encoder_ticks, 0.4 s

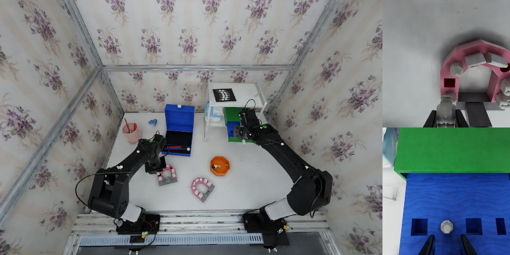R joints 18 88 79 -44 15 16, 394 -217 219, 64 -6 -77, -7 -100 2, 27. L joints -17 87 58 -63 0 -31, 231 231 75, -2 0 -100, 24 -97 -1, 19. Camera -119 65 882, 63 -2 -77, -1 -100 1
2253,3045,2949,1543,2214,2234,27,1853,3041,2713,1335,2050,1691,19

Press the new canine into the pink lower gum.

2239,3067,2937,1593,2197,2223,26,1851,3054,2678,1398,2052,1689,14
